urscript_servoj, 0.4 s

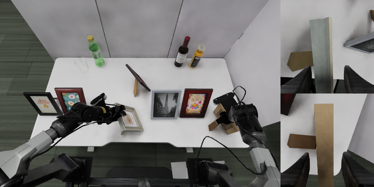R joints -7 68 -44 -23 56 -19, 230 -406 179, 27 -31 -91, 32 -86 39, 40. L joints -36 72 -44 -19 40 -45, 218 101 170, 22 -45 -87, 35 -79 50, 40. Camera 3 -5 848, 44 2 -90, 3 -100 -1
servoj([-0.1257, 1.1870, -0.7761, -0.4054, 0.9778, -0.3263]) # right
rq_move(152) # right
servoj([-0.6237, 1.2616, -0.7748, -0.3377, 0.6953, -0.7820]) # left
rq_move(149) # left

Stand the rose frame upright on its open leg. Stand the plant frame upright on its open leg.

servoj([-0.1336, 1.1957, -0.7547, -0.4157, 0.9639, -0.3353]) # right
rq_move(186) # right
servoj([-0.6357, 1.2872, -0.7634, -0.3399, 0.6791, -0.7999]) # left
rq_move(172) # left
